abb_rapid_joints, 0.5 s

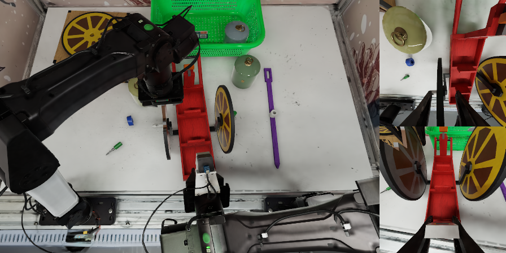R joints 100 94 54 -53 52 96, 90 -28 108, 78 11 -62, 12 -99 -3, 32. L joints -42 106 95 -76 1 -47, 266 66 149, 1 -1 -100, 9 -100 2, 41. Camera -1 0 700, 34 0 -94, 0 -100 0
T_ROB_R: MoveAbsJ [100.3,94.3,54.5,-53.2,52.4,95.8], vmax, fine, tool0;
T_ROB_R: g_MoveTo 32.0;
T_ROB_L: MoveAbsJ [-42.4,106.5,94.7,-76.0,0.6,-47.3], vmax, fine, tool0;
T_ROB_L: g_MoveTo 40.6;

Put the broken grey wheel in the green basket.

T_ROB_R: g_MoveTo 0.0;
T_ROB_L: MoveAbsJ [-42.4,106.3,94.9,-75.8,-2.8,-47.7], vmax, fine, tool0;
T_ROB_L: g_MoveTo 39.6;
